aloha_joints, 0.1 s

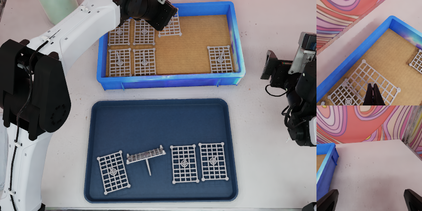R joints 2 98 26 54 8 4, 418 -313 103, 95 -11 -30, -12 -99 -2, 96. L joints -26 135 119 -32 13 15, 541 -1 130, 49 -50 -72, -72 -69 -2, 4. Camera -2 1 725, 41 3 -91, 1 -100 -3
[-0.451, 2.350, 2.085, -0.553, 0.232, 0.269, 0.04, 0.042, 1.709, 0.450, 0.944, 0.140, 0.064, 1.00]

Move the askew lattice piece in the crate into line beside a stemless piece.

[-0.433, 2.399, 2.192, -0.633, 0.310, 0.339, 0.00, 0.042, 1.709, 0.450, 0.944, 0.140, 0.064, 1.00]
